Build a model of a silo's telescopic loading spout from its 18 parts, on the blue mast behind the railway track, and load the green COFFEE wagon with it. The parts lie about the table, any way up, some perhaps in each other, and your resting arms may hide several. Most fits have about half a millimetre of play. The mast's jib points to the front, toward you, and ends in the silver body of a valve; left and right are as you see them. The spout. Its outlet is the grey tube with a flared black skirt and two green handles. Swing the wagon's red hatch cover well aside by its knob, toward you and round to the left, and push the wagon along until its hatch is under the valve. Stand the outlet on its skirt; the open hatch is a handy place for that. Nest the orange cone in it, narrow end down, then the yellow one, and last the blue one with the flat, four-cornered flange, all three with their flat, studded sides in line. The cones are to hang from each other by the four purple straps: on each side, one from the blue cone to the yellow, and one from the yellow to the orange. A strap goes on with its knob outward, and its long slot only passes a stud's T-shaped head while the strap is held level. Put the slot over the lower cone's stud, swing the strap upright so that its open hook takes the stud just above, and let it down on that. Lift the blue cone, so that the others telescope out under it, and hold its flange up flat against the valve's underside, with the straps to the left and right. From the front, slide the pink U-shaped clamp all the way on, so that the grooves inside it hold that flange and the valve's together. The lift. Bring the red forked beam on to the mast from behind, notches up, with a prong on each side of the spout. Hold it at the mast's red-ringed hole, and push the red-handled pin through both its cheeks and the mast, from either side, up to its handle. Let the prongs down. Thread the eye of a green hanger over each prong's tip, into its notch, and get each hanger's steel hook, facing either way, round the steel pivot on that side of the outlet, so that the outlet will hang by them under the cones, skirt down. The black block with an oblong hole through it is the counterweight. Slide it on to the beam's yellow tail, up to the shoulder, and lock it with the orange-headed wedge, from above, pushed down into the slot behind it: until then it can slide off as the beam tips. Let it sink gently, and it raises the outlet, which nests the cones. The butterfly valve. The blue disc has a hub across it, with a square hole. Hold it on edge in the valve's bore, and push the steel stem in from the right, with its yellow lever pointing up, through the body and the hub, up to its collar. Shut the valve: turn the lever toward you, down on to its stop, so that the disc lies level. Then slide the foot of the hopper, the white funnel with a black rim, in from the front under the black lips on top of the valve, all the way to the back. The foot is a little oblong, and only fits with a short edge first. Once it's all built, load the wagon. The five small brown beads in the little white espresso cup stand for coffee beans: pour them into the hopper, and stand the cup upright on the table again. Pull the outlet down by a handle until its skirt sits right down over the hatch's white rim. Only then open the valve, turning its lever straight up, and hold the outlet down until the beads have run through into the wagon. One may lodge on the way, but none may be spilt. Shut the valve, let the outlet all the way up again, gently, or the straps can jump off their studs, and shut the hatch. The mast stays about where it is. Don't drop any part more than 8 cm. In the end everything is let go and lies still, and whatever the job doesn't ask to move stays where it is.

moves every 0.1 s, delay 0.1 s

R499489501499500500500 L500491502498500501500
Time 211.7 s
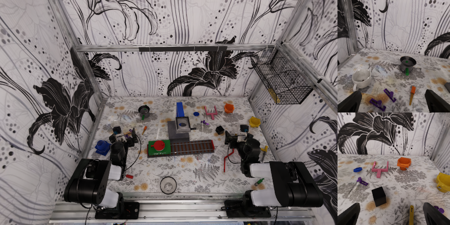C551 R592692379497524597600499503091 L438685379494512599599488507091

R499478503497500500500 L501482504496500502500
R498466505496500500500 L501474507493499503500
R498460507495501501500 L501473509491499505500
R497471504489501501500 L500486507483498508500
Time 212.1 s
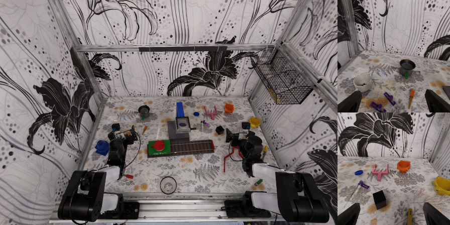C551 R592684380497523597600499503091 L438677380494512599599488507091

R496483499483502501500 L500499503478497510500
R496488496480502500500 L500502499475497512500
R497487493479503500500 L500499496475498513500
R499487488478504500500 L500494491475499513500
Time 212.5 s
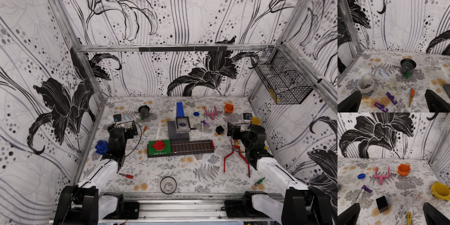C551 R591674382497533594600500503091 L440671382492527596600497509091

R499487483477504499500 L501490487475500514500
R499486476476504498500 L502485479476501512500
R499485471476504498500 L503482474476502511500
R499483463476503498500 L503480465476503509500
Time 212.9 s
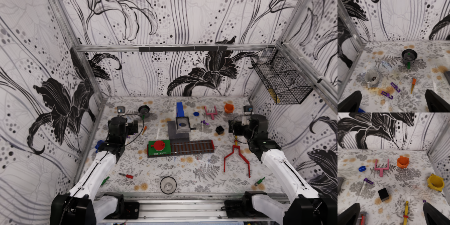C551 R590668379500551586600499501091 L442665381490545589599508506091

R499482457477503498500 L502478459477504507500
R496479448478501498500 L501478450477504503500
R494476442478500499500 L501478443477504500500
R493476441481499500500 L503482441478504497500
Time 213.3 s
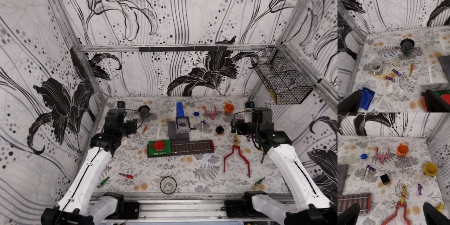C551 R588660369501566575600497501091 L443654371491560580599514501091

R494478442483499500500 L503487441479504495500
R495484446484498500500 L503492444480503494500
R497491458488499500500 L502497458484502495500
R498492465490499500500 L503497463487501495500
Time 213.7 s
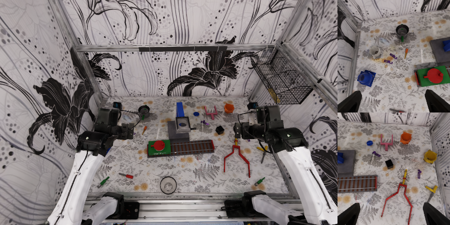C551 R586651356499576565600498504091 L444648357496572569599510495091

R497493468492499501500 L501497467489500495500
R496488471494498501500 L501494469492499495500
R496487475496498502500 L500491473494499495500
R496488478497498502500 L500492477495499496500
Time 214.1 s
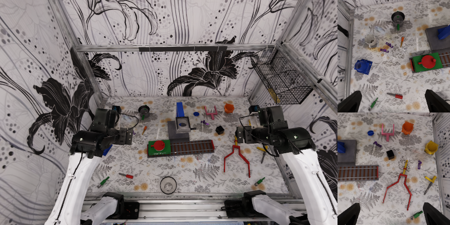C551 R585650348498581559600498505091 L445648349500579561600506492091

R496490481498499502500 L500492481496499496500
R496491483498499502500 L500493484496499496500
R496490484 L499493485497499496500
R497489485499499502500 L499492485498498497500
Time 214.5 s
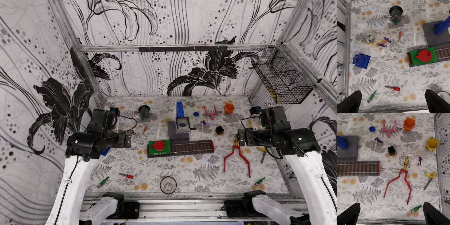C551 R584648344498583556600499506091 L445646344502582558600503492091

R497489485 L500493486498499497500
R498491487 L500493488498499497500
R498492489 L500493491
R498493492 L500494494
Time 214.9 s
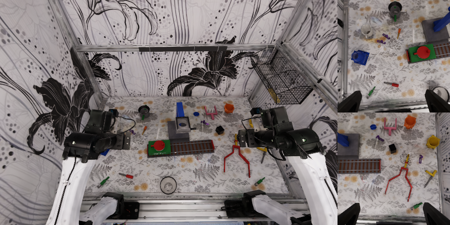C551 R584647342497583555600499507091 L445646342504583555600501492091

R498493494 L500495495
R498493494 L500495496
R498492495 L500495497
R499493495 L499495498
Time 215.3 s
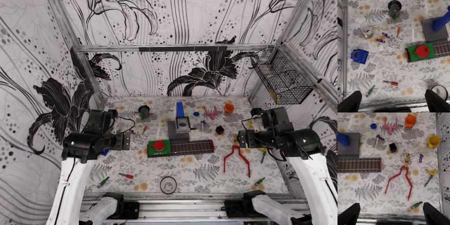C551 R584647341496583555600500507091 L445645341504584555600500492091

R500496497 L499497498
R500500498
hold
hold
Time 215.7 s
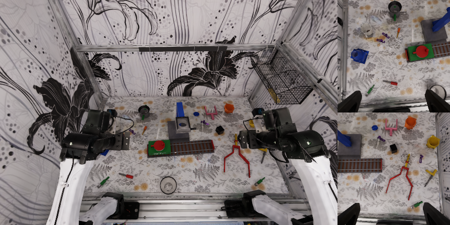C551 R584645340496583556600500507091 L445644340504583555600499493091

hold
hold
L509510508497503499486
L518519515494507498486
L524527520492509498492
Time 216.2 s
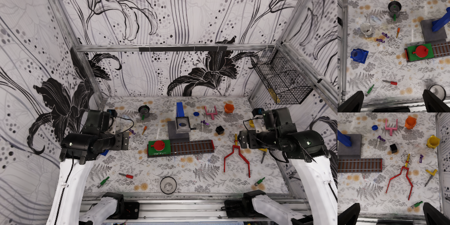C551 R584645340496583556600500507091 L446645340505583555600499493081

L529534524490510497485
L530537525490510497485
L529533523491509497492
L530531522493508497484
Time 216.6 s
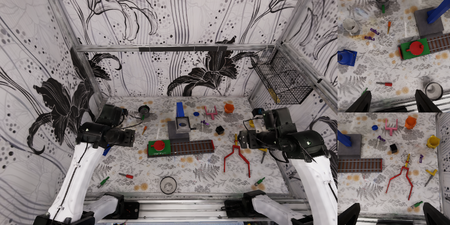C551 R584645340496583556600500507091 L453654347512589544599495484063

L531531522493508497484
L530533521493507497492
L530534521493506498484
L531535521494505498484
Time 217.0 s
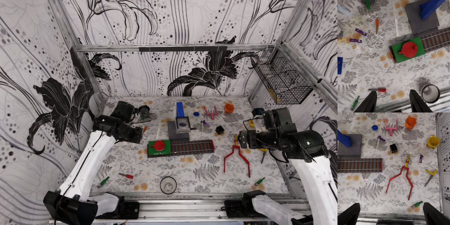C551 R584645340496583556600500507091 L462662354517592536597491477044

L530533521494504499491
L529535521494502499484
L529535521494500499484
L529533520495500499491
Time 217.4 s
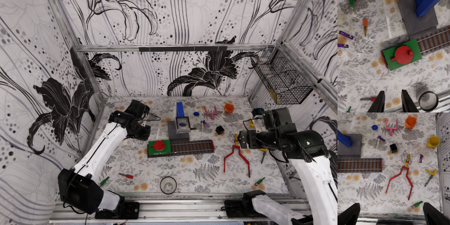C551 R584645340496583556600500507091 L470671360519594529596489474020

L529533520495498500491
L528533520496497500491
L527530519497496500500
L519520515499497500500
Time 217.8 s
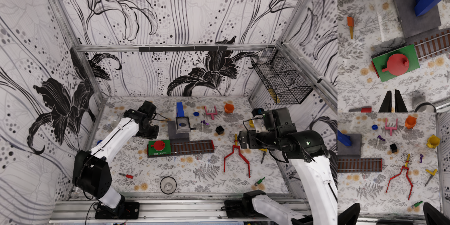C551 R584646340496583556600500507091 L478682365518596523596487476005

L515517513500497500500
L512515511500498500500
L512518510499498500500
L511519508
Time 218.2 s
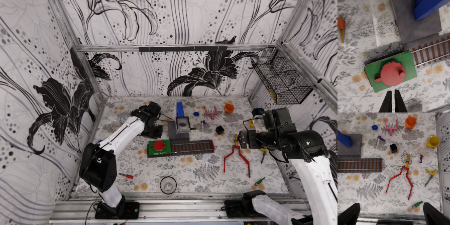C551 R584646340496583556600500507091 L483687369519596522597485479005

L510517506
L509514505499499501500
L508514503
L507515503
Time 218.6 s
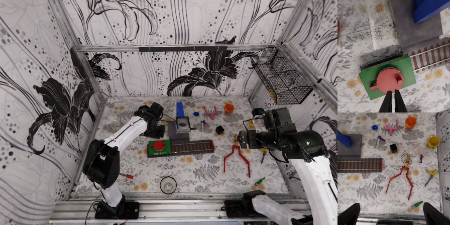C551 R584646340496583556600500507091 L485690371519596522597485481005

L507515503498500502500
L506514502
L504511501
L503508501
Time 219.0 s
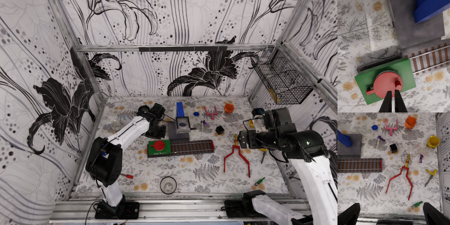C551 R584646340496583556600500507091 L486693371519596521597485482005

L503507501
L503507500
L502507500
L502506500
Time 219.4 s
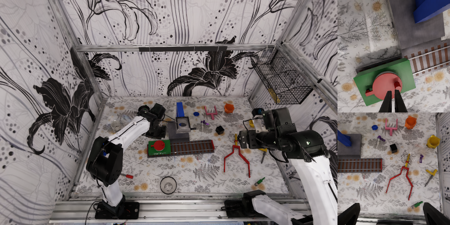C551 R584646340496583556600500507091 L487693371519596520597485482005

L500504500
hold
hold
hold
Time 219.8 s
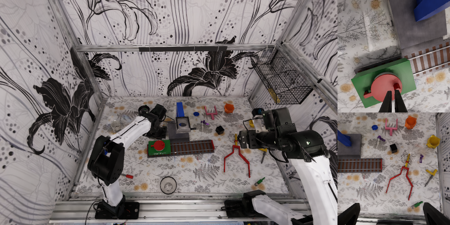C551 R584646340496583556600500507091 L487695371518596520597485481005

hold
hold
L502508502
L503516504
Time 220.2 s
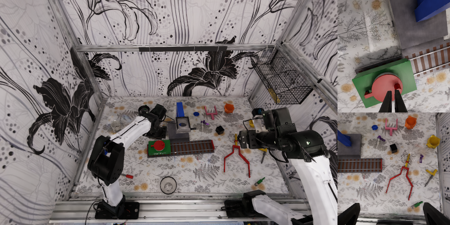C551 R584646340496583556600500507091 L487695372518596520597486481005

L505524505
L504529504500500501500
L502526498
L501520494
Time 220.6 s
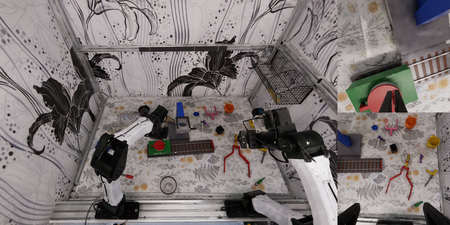C551 R584646340496583556600500507091 L489700374518596521597486481005

L500512491
L499508489
L499505483498499502500
L499503480497499502500
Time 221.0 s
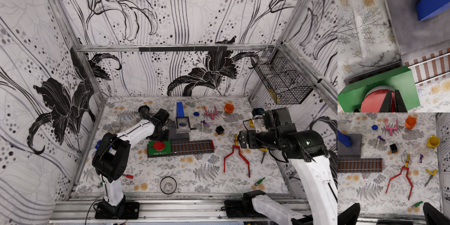C551 R584646340496583556600500507091 L490704372517596521597487480005

L499500477497499502500
L497499474496499503500
L494498472496499503500
L492498471495499503500
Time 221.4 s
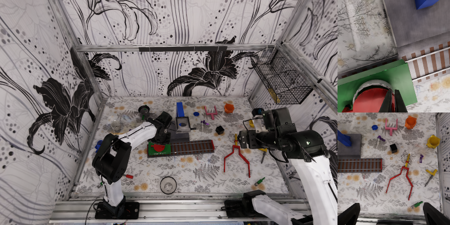C551 R584646340496583556600500507091 L492704368516597519597488480005

L489499472495499503500
L487499473495499504500
L487500474495499504500
L486500474495499504500
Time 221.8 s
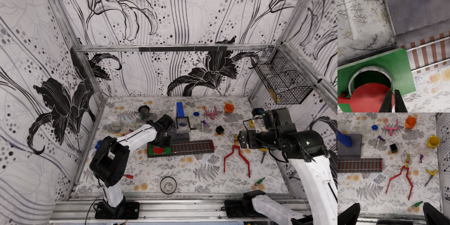C551 R584646340496583556600500507091 L492704363514598517598489481005

L485500475495499504500
L484500476495499504500
L484500478495499503500
L483500478495499503500
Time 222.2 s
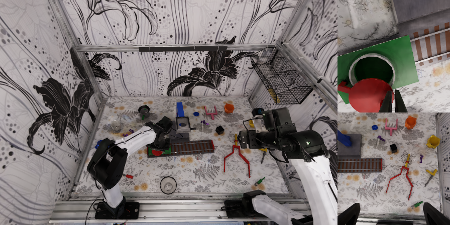C551 R584646340496583556600500507091 L490704358512598515598491481005

L483500479495499503500
L482501480495499503500
L482501480496500503500
L481501480496500503500
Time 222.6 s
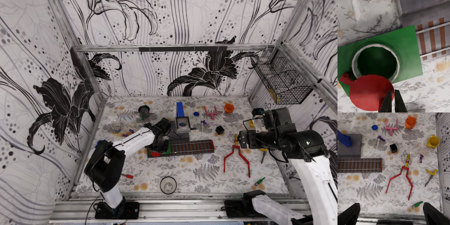C551 R584646340496583556600500507091 L488704356511599513598492481005

L481500481496500503500
L481500483496500503500
L480500484496500504500
L478501485495500504500
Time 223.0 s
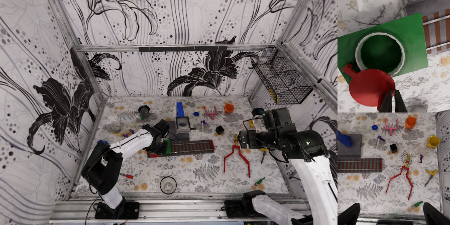C551 R584646340496583556600500507091 L485704353510599512598493482005

L477501485495500504500
L476501486496500504500
L477501486496501503500
L477500487496501503500
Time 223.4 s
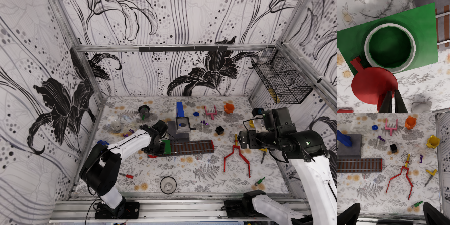C551 R584646340496583556600500507091 L482704351508599509598494483005

L477500488496501503500
L477501488496501503500
L477501488495501504500
L477501489495501504500
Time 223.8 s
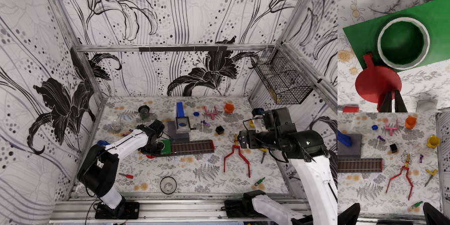C551 R584646340496583556600500507091 L478704351506599508598495483005

L477501489495501504500
L477501490495501504500
L479500490496501503500
L480500491496502503500
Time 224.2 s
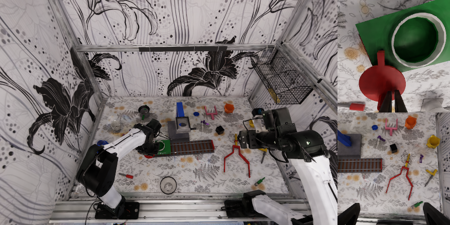C551 R584646340496583556600500507091 L474704351504600506599497483005

L481500491496502503500
L482500491496501503500
L483500491496501503500
L484500491496501503500
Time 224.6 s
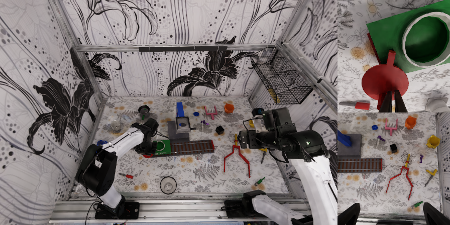C551 R584646340496583556600500507091 L471704351504600505598497483005

L486500490496501503500
L488500490496501503500
L490500490496501503500
L490500491497501503500
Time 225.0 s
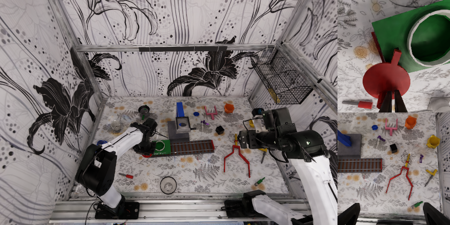C551 R584646340496583556600500507091 L469704351503600504598498482005

L493499489497500502500
L496498488497500502500
L497488488497500502500
L498478489
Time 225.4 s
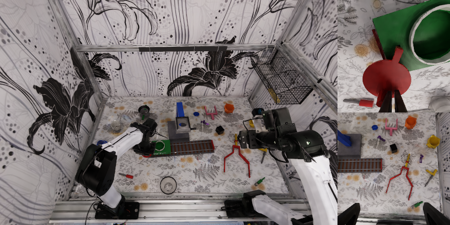C551 R584646340496583556600500507091 L469704350502600502598499482005

L497466492
L499459494
L498469492
L496483489
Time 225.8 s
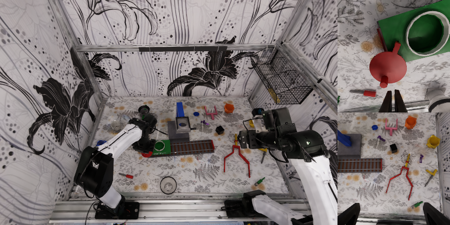C551 R584646340496583556600500507091 L469696351501600503598499482005

L495494488497500501500
L496497490
L498497493
L498497494
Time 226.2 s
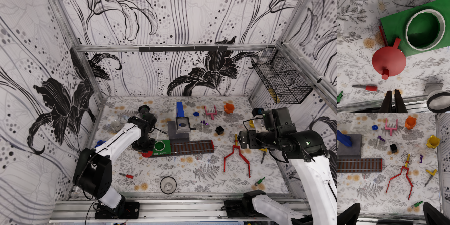C551 R584646340496583556600500507091 L468694349501600501598500482005

L499497494
L499498496
L500500497
L500501498
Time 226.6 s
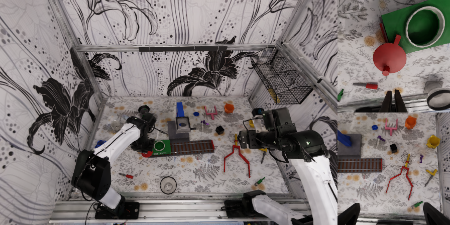C551 R584646340496583556600500507091 L468693348501600502598500482005

L500502498
L500502499
L500502499
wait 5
L501497503500508499500
L501494506500515498500
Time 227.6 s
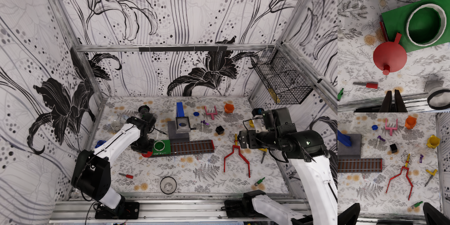C551 R584646340496583556600500507091 L468693348500600501598500482005

L500492510500522497500
L501490513500526496500
L501490516501527495500
L501492515500528495500
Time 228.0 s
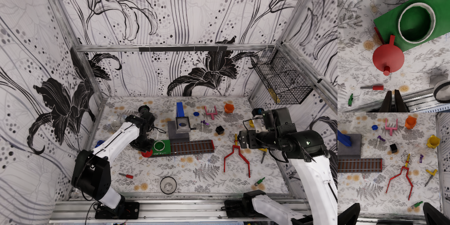C551 R584646340496583556600500507091 L468691350502600501593498464005

L501494514500529495500
L500495515501529494500
L500497516501529494500
L500498516502529494500
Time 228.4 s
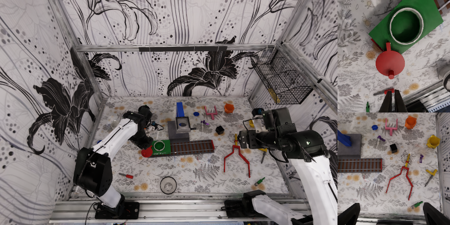C551 R584646340496583556600500507091 L467690353506600501580495441005

L500500518503529493500
L499502518503529493500
L499503521505529492500
L500505523506529492500
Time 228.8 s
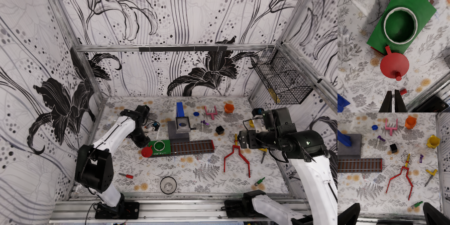C551 R584646340496583556600500507091 L465690356510599499562493422005

L500508524507529491495
L499510525507529491495
L499516526508529491500
L499520526509528491500
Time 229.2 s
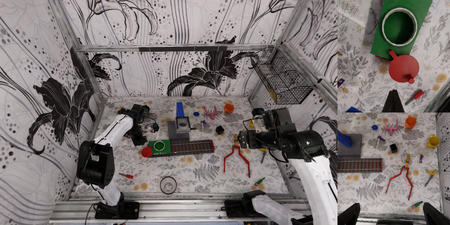C551 R584646340496583556600500507091 L463694361516599500539493408000

L502517521507521492500
L504519515505516493500
L505519512504512494500
L505520510503510495500
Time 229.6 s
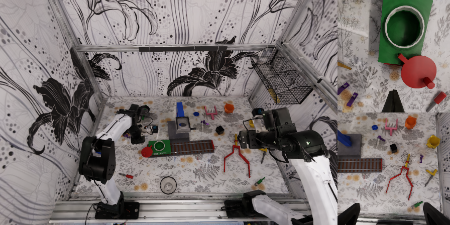C551 R584646340496583556600500507091 L463698366520598502520498402000

L504519509502508496500
L504517509502506496500
L503515508501505496500
L503514507501504496500
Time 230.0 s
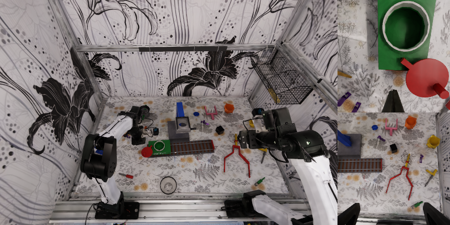C551 R584646340496583556600500507091 L463703368522598503513500401000

L503513506501504496500
L502513505500503496500
L502511505500503496500
L502509504499502496500
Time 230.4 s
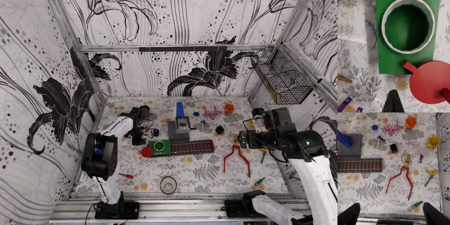C551 R584646340496583556600500507091 L464705369522597504509502400000

L502507503499501497500
L502506502499500497500
L502506502499500497500
L502506501498500497500
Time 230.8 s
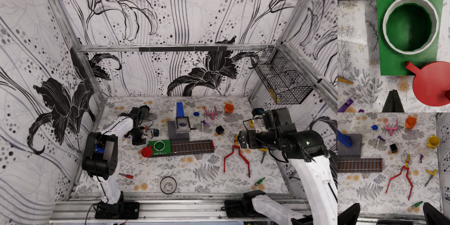C551 R584646340496583556600500507091 L464706369523597504508502400000

L501505501498500497500
L501502501
hold
L501498501
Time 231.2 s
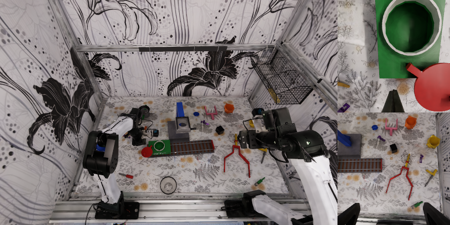C551 R584646340496583556600500507091 L464708369525597502508500400000

L501499501
L500499501
hold
L501504501
L502508501
L502510500
